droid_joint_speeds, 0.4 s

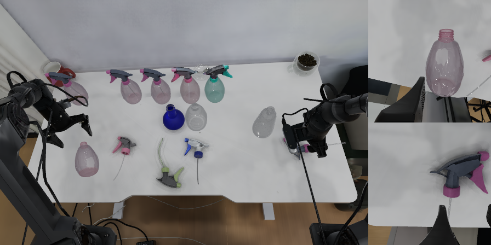R joints 0 120 -49 -31 22 -65, 311 -345 93, 7 -20 -98, 99 10 5, 50. L joints 26 133 -90 -1 67 2, 342 455 125, -25 -13 -96, 39 -92 2, 98. Camera 2 -1 850, 47 9 -88, 0 -100 -10

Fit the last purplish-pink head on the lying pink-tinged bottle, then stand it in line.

[0.00, 0.00, 0.00, 0.00, 0.00, 0.00, 0.50, 0.02, 0.02, 0.00, 0.04, 0.12, -0.02, 0.00]
